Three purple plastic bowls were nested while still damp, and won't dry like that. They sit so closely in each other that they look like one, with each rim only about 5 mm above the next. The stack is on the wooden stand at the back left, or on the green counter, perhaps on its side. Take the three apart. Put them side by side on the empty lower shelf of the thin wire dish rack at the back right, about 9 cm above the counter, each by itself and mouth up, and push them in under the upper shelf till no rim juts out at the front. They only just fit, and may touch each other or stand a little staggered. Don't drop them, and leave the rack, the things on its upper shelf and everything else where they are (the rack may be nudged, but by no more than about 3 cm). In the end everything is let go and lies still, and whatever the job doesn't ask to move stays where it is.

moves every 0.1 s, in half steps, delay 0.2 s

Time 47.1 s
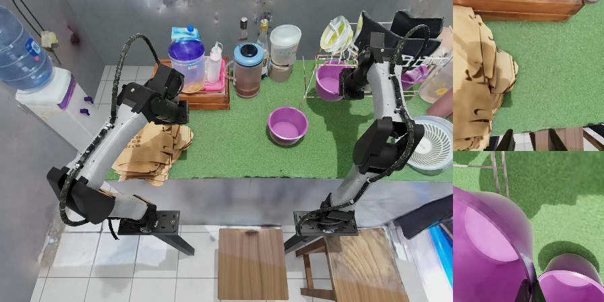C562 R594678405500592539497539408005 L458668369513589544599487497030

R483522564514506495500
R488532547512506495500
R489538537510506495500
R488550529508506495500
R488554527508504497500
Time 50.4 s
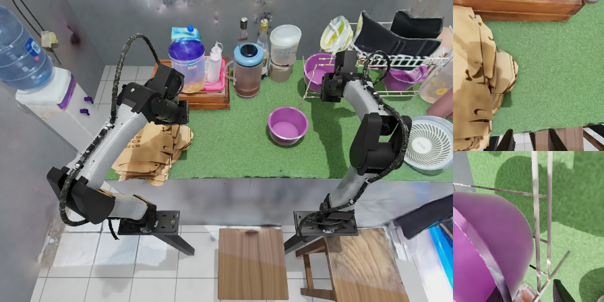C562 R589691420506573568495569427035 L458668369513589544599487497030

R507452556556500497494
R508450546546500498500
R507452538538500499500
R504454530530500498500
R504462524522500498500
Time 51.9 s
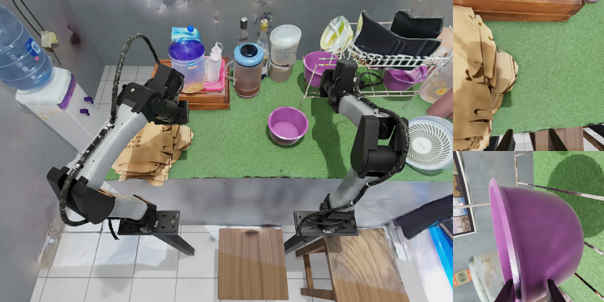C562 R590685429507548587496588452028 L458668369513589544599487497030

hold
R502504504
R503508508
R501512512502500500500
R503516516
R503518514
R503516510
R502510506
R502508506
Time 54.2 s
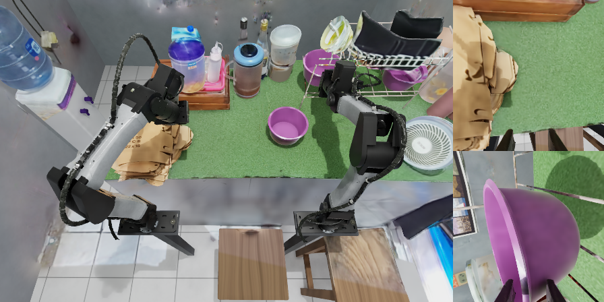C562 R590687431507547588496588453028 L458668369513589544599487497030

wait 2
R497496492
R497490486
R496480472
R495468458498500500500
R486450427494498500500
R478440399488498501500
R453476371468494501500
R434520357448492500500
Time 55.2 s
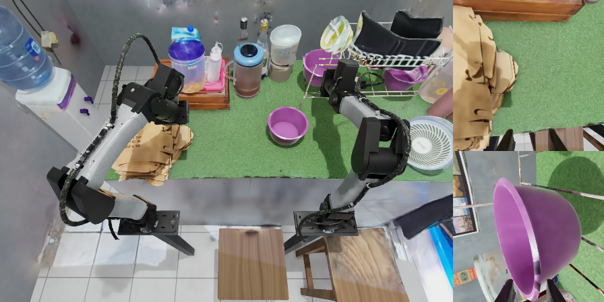C562 R590679424507547588496588453028 L458668369513589544599487497030

R413572345426488500500
R412602335414488499500
R420600328409490497495
R426580325413492495495
R430566327419492495500
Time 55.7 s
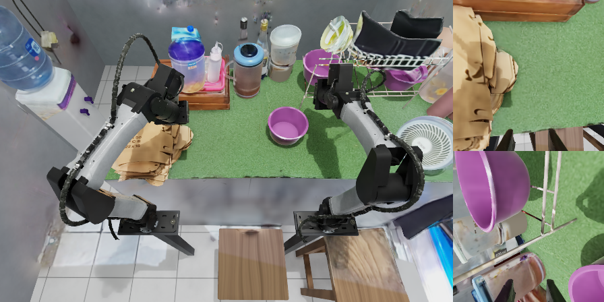C562 R573684401498574567503567426026 L458668369513589544599487497030

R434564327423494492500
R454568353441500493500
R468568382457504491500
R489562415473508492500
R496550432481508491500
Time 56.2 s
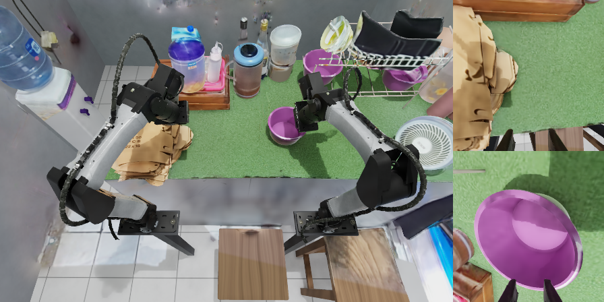C562 R556695378493594534511535407024 L458668369513589544599487497030

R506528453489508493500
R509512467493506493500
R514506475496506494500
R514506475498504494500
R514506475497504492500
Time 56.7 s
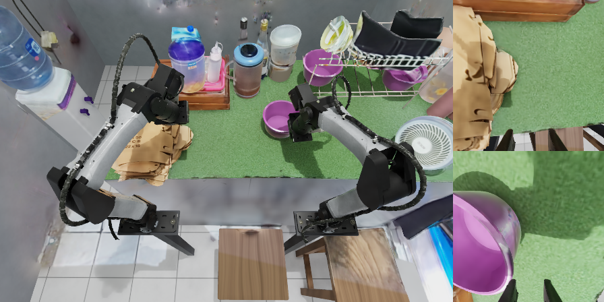C562 R554700372494596528510528405024 L458668369513589544599487497030

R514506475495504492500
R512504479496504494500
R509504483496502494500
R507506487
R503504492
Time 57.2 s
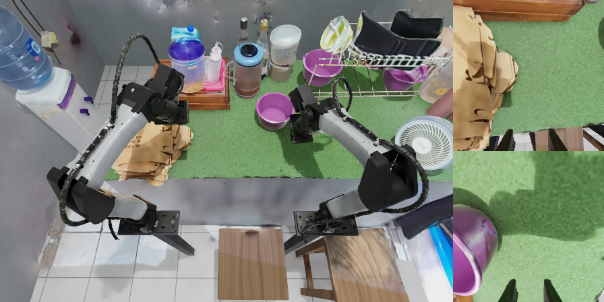C562 R555701370496596528509528405024 L458668369513589544599487497030

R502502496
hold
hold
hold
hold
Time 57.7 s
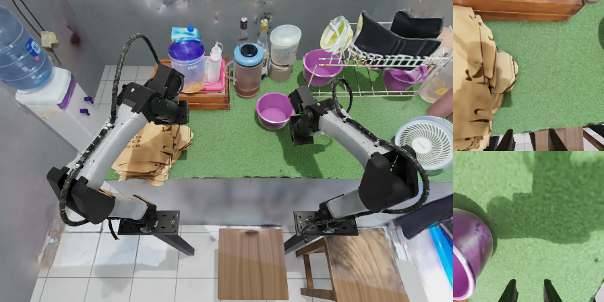C562 R556701369498596527509527404024 L458668369513589544599487497030

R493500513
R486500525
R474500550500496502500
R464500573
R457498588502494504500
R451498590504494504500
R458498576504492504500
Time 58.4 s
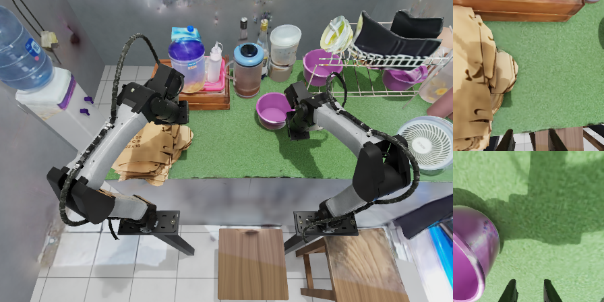C562 R552702377498597525510525404024 L458668369513589544599487497030

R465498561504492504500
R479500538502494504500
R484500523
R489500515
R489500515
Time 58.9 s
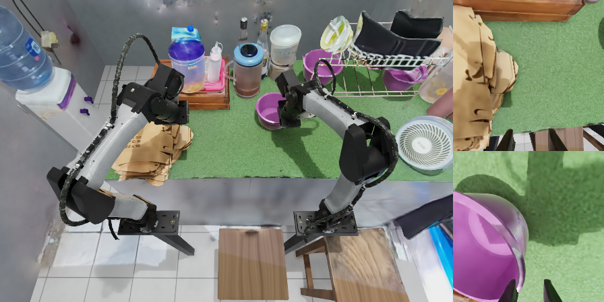C562 R548701386497596527512527404024 L458668369513589544599487497030

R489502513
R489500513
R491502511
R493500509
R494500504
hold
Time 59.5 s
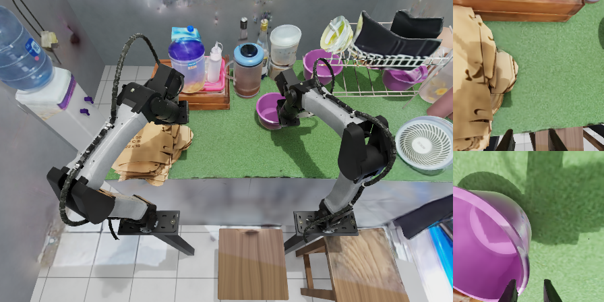C562 R547702388496596526513527405024 L458668369513589544599487497030

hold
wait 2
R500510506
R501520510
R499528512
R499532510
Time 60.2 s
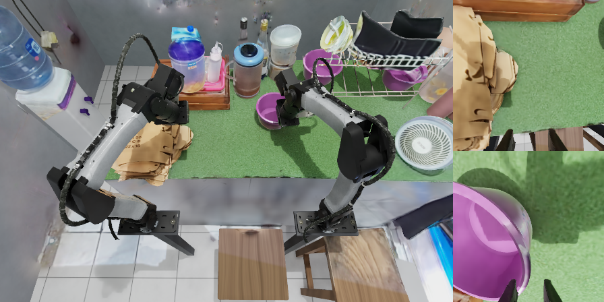C562 R546702388496596526513527405024 L458668369513589544599487497030

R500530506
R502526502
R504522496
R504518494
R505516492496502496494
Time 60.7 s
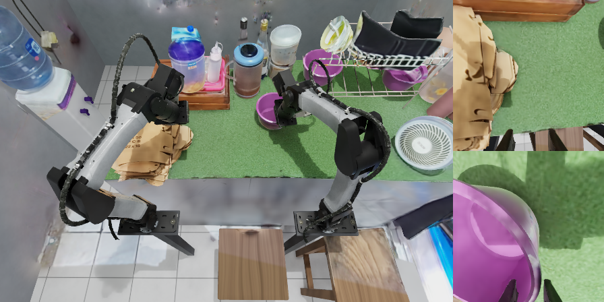C562 R545705391495596528513528405024 L458668369513589544599487497030

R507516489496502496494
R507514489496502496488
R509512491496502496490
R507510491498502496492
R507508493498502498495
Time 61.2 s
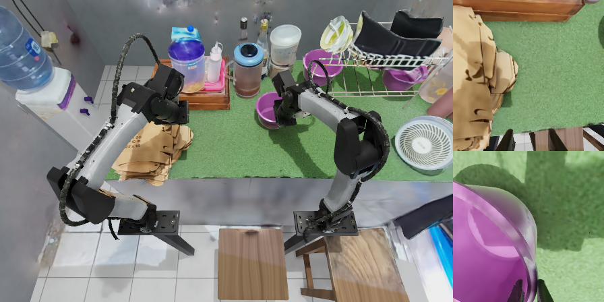C562 R545706391495596527513528405009 L458668369513589544599487497030

R506506496498502498495
R506506496498502498495
R504506496
R504506496500500498504
R504504498
R504504498
R504504500
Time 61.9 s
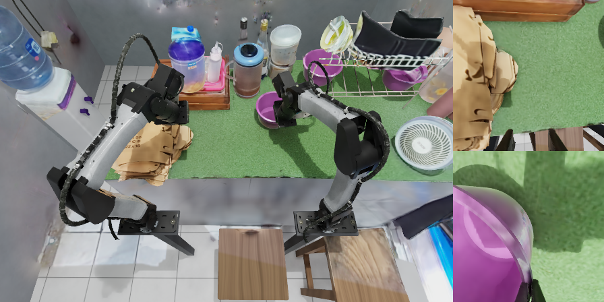C562 R545707390495596527513528405005 L458668369513589544599487497030

R504504498
R504504498
R502504498
R502504500
R504504500
R504504500
R504504500
R502504498
R502504498
R504492494
R507480489
R509456483
R512432475
R532400449500504498500
R547372436504506502500
R565360435510508503500
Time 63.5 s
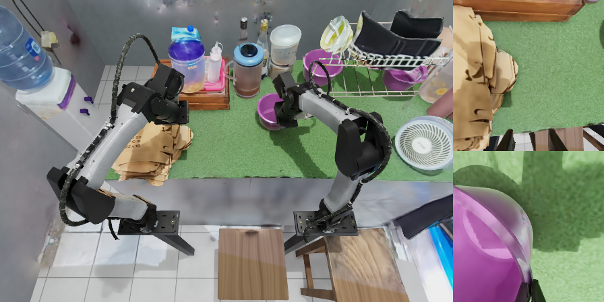C562 R547704386497597523514523404005 L458668369513589544599487497030

R581366439510508503500
R601398458508508503500
R612422471504504502500
R621440488506502504500
R622446498508498505500
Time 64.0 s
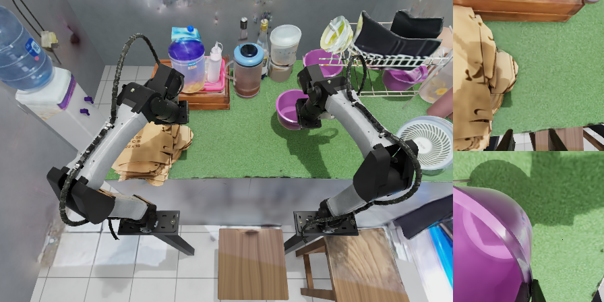C562 R566686375500597525504525403005 L458668369513589544599487497030

R623444508512494505500
R622442514514492505500
R620442518516490505500
R620452520512490505500
R622460522510490505500
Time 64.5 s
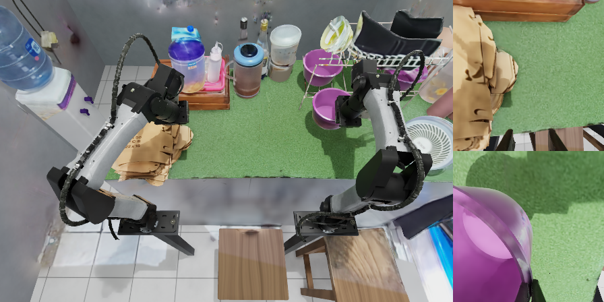C562 R596682374503597525495525403005 L458668369513589544599487497030

R620460522512490505500
R608458521514490503500
R594456520514490501500
R566458519514488501500
R545462516512488501500
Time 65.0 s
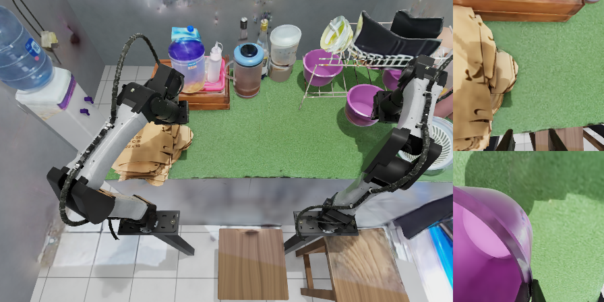C562 R623680376503597524490524403005 L458668369513589544599487497030

R517466515512490503500
R503468514512490501500
R495468514514492501500
R495468514514494501500
R497468514514494501500
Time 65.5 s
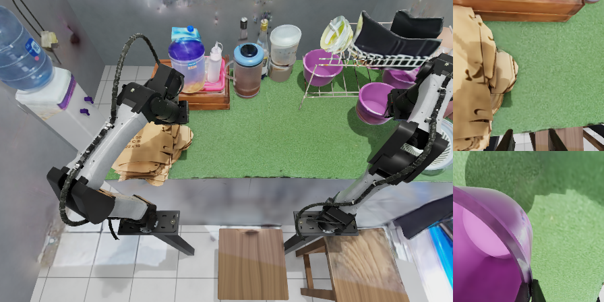C562 R629679376501597524492524403005 L458668369513589544599487497030

R497468514514496501500
R499472512512496499500
R499480508508498499500
R500486504
R500490502
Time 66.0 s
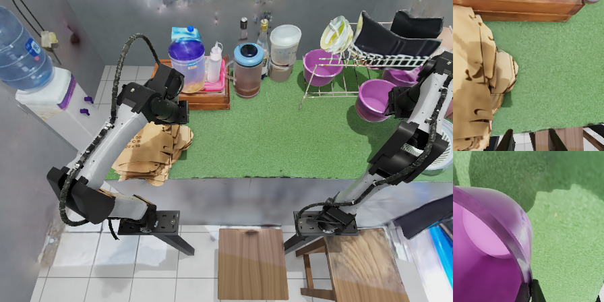C562 R629676377500596527494527404005 L458668369513589544599487497030

R500494500
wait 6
R501498510
R500498524504500498500
R500500548
R502508568506502500500
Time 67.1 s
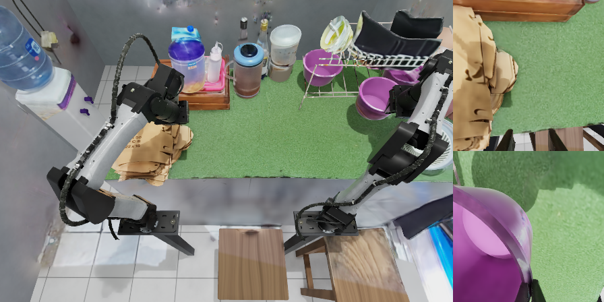C562 R629675378500596529495529405005 L458668369513589544599487497031

R502516596508500501500
R501528610508502501500
R503530614510502501500
R503528614512504501500
R505524608516504501500
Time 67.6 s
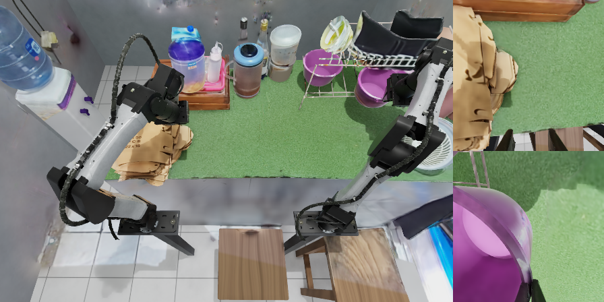C562 R629674393501594535496535406005 L458668369513589544599487497031

R505524606518504501500
R501532588516502501500
R500540576514502501500
R501548560512502501500
R500560550510502501500
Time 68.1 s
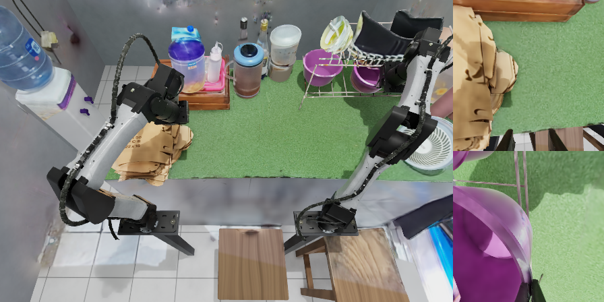C562 R629676408503590544495544410005 L458668369513589544599487497031

R500568544508500501500
R498560544510500499500
R499536540510500499500
R499520534510500499500
R498512528508500499500
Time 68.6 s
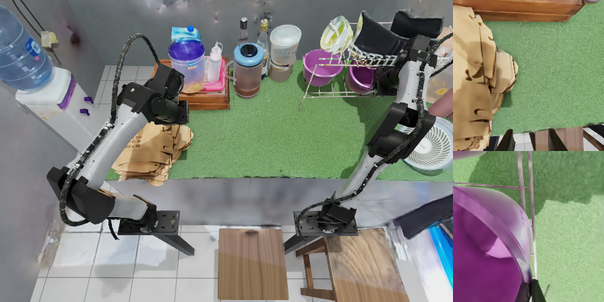C562 R630685412502589546494546411005 L458668369513589544599487497031

R496514522
R495516518
R493518517
R493518513
R497518508
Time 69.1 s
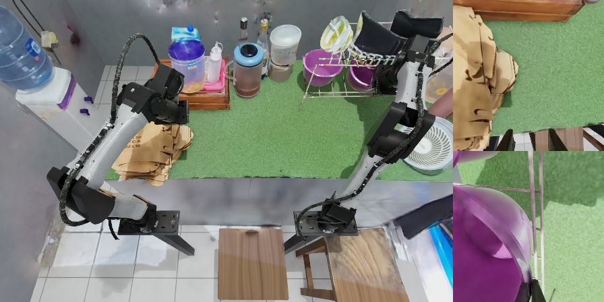C562 R630684414504587549494549413005 L458668369513589544599487497031

R500514504
R502512504
R502510502
R502506500
hold
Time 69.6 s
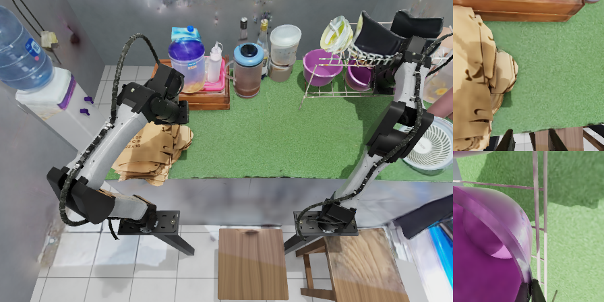C562 R629686416503587549494549413005 L458668369513589544599487497031

hold
hold
R500500498500500500540
R500500498500500500540
R500500498498500500527
R500502494498500500505
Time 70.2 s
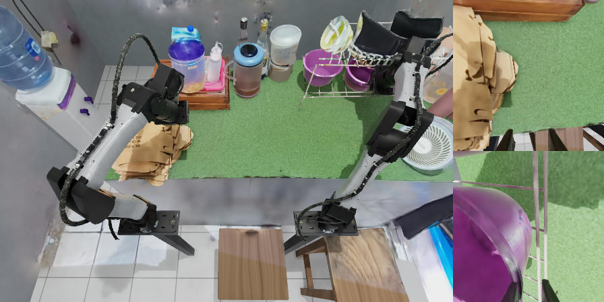C562 R629686416503587550494550414043 L458668369513589544599487497031

R500502494
R500502494
R500502494
R500502494
R505496508518502499496
R508488523538506497500
R511472537556506495492
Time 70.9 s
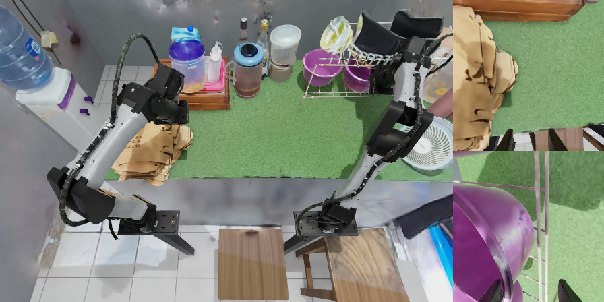C562 R629688416502587550494550413046 L458668369513589544599487497031

R521440557571508490494
R528424570577508488492
R526428572575506486494
R521434566567504489491
R519440557559502489494
